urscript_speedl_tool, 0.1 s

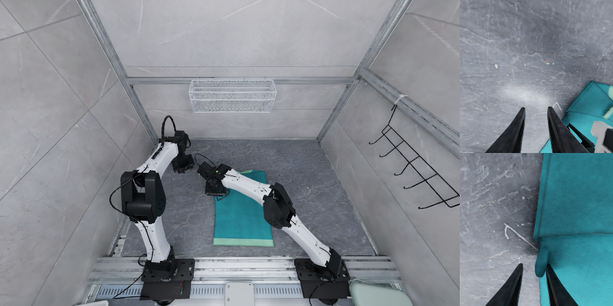R -80 774 369, -18 98 12, 98 18 1, 34. L -221 692 460, 1 99 14, 91 -7 40, 33. Camera 799, 0 77 64, 100 0 0

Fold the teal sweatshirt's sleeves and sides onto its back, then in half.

speedl(in_tool([-0.013, 0.041, 0.026, -0.04, -0.03, 0.00]), a=5) # right
rq_move(255) # right
speedl(in_tool([0.000, 0.000, 0.000, 0.00, 0.00, 0.00]), a=5) # left
rq_move(163) # left
